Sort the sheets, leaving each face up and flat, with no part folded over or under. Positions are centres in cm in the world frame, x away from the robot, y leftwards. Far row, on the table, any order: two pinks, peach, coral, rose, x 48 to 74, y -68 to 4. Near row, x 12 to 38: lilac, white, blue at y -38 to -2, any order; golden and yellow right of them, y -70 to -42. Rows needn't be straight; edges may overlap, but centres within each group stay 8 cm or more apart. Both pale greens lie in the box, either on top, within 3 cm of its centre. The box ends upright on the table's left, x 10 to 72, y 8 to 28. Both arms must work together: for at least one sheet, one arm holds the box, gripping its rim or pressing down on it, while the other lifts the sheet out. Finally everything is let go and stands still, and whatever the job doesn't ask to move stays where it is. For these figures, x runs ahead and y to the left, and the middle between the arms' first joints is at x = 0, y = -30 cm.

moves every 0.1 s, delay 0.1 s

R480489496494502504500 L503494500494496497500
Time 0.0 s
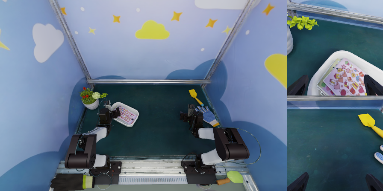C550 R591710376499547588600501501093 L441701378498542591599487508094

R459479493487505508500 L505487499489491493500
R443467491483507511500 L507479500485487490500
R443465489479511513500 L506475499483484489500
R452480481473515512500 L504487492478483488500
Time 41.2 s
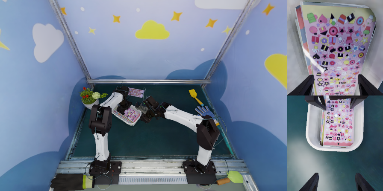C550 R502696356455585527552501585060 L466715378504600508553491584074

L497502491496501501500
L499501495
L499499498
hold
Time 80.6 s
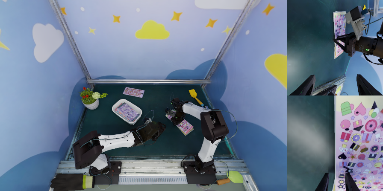C550 R568724355501600497575501566025 L536696332565559548548419534070

R500500500500500500490
R500500499500500500495
hold
hold
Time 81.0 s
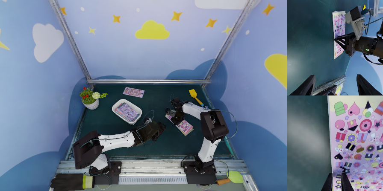C550 R568724355501600498575501566016 L536696332565559548548419534070

hold
R500500500500500501494
R500500500500500501494
R499499500500500501493
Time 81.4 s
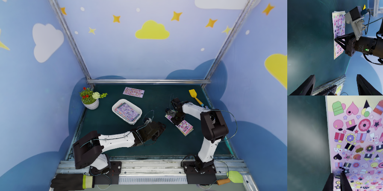C550 R568725355501600497575501566010 L536696332565559548548419534070

R499499500500500501494
R499499500500500501495
R499499500500500501495
R499499500500500501495
R499499500500500501504
hold
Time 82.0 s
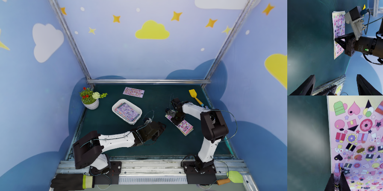C550 R568725355501600497575501566009 L536696332565559548548419534070

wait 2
R498491500
R498483500
R501476502
R504470505
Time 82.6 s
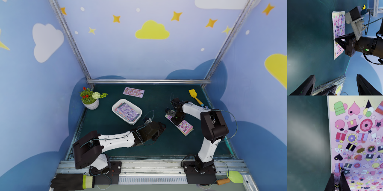C550 R568724355500600496575502566009 L536696332565559548548419534070

R505474507
R505481505
R504488503
R503490502
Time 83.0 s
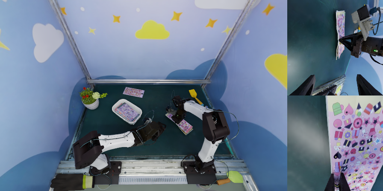C550 R568719356499600496575503566009 L536696332565559548548419534070

R503490503
R502490504
R502491504
R502494504
